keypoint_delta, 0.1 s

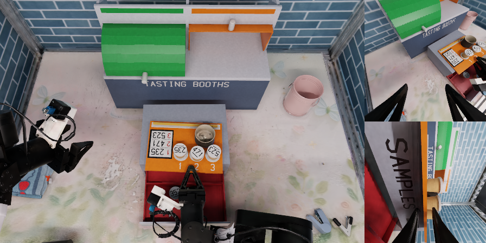R 18 743 224, -1 0 100, -1 -100 0, 27. L -252 607 269, 45 65 62, 81 0 -58, 71. Camera 867, -1 89 45, 100 1 0

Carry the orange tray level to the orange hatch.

R496499503495495501495504501 L500500500504500497496500503
